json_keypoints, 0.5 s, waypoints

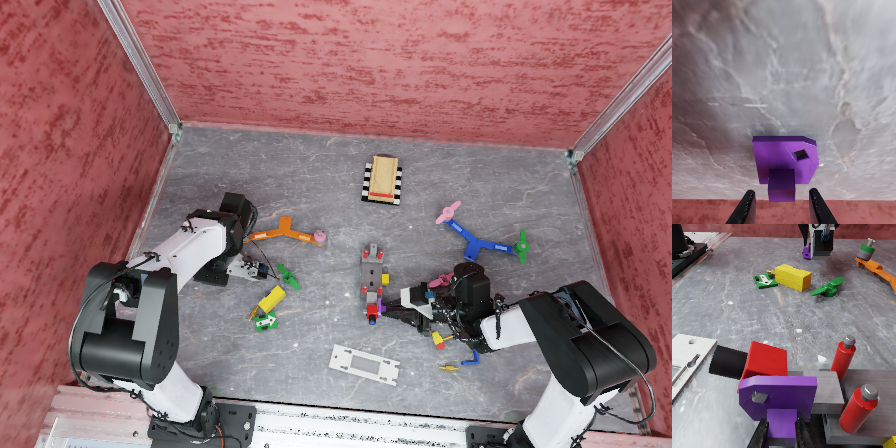R 243 -47 36, -1 96 -27, 100 1 1, 15. L 298 360 39, 0 46 -89, -100 -1 -1, 32. Camera 25 54 827, 47 3 -88, 8 -100 1
{"right": {"points": [244.2, -163.1, 67.7, 225.7, -47.6, 35.6, 260.9, -47.2, 36.1]}, "left": {"points": [297.3, 304.5, 145.1, 271.9, 359.8, 38.5, 323.7, 360.5, 39.1]}}

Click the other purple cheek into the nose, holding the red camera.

{"right": {"points": [244.0, -163.1, 67.7, 233.1, -47.6, 35.7, 253.1, -47.3, 36.0]}, "left": {"points": [296.9, 309.7, 134.6, 272.2, 364.6, 27.6, 323.8, 365.5, 28.6]}}
